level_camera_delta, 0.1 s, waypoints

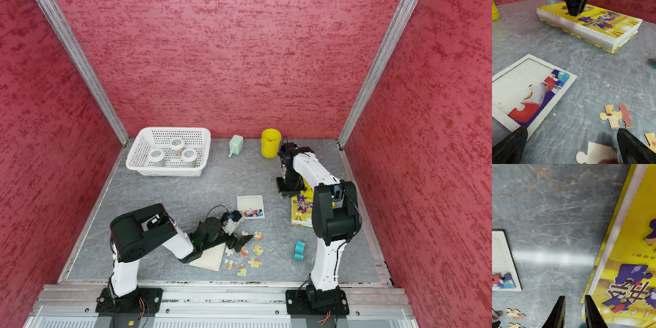R 175 792 479, 0 100 0, 100 0 8, 19. L 0 847 367, 77 41 48, 55 -5 -84, 93. Camera 866, 1 78 63, 100 -1 0

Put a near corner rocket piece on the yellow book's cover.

R438508492499503500499 L498509496496501503501
